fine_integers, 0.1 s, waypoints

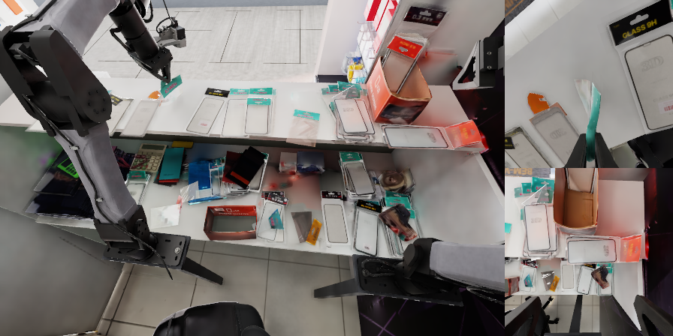R 273 -354 226, 49 -2 -87, 0 -100 2, 92. L 429 328 108, 19 -3 -98, -52 -85 -8, 9. Camera -83 -8 474, 52 11 -84, 12 -99 -6
27301,-35390,22615,30204,149,7925,9200,42937,32836,10764,-29816,8484,-3055,917

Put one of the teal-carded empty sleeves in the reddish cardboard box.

27294,-35385,22620,30205,149,7926,9200,42384,32554,12607,-29637,8531,-3370,0
